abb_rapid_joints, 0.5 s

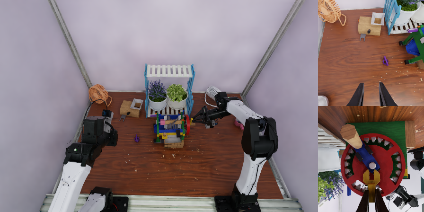R joints 2 116 89 -57 -62 96, 389 -137 145, 0 88 -48, -100 0 0, 10. L joints -6 49 56 -51 -1 0, 258 276 241, 71 -7 -70, -11 -99 -1, 24. Camera -115 58 882, 64 0 -77, 0 -100 0
T_ROB_R: MoveAbsJ [2.4,116.0,89.0,-57.2,-61.8,96.5], vmax, fine, tool0;
T_ROB_R: g_MoveTo 10.1;
T_ROB_L: MoveAbsJ [-6.1,49.2,56.3,-50.7,-0.8,0.1], vmax, fine, tool0;
T_ROB_L: g_MoveTo 23.6;

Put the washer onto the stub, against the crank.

T_ROB_R: MoveAbsJ [3.2,116.0,89.5,-58.2,-60.9,96.0], vmax, fine, tool0;
T_ROB_R: g_MoveTo 0.0;
T_ROB_L: g_MoveTo 23.0;
